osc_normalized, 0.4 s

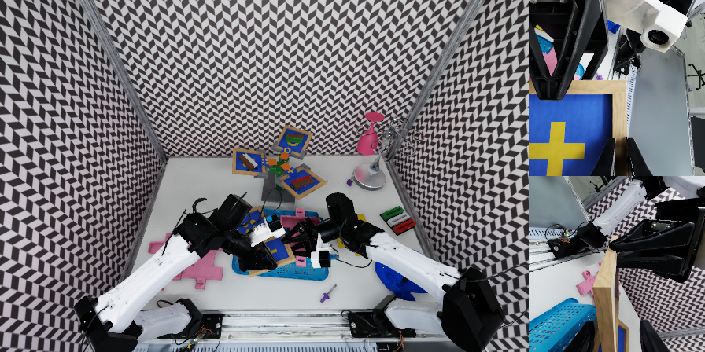R 166 -3 241, -28 94 -17, 45 29 85, 41. L 111 45 263, -22 -75 -63, -84 -18 51, 12. Camera -107 58 905, 63 1 -78, -1 -100 -1

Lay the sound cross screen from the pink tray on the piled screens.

[0.047, -0.146, 0.025, -0.001, 0.002, -0.003, 0.12, 0.001, -0.001, -0.001, -0.005, -0.002, -0.001, 1.00]
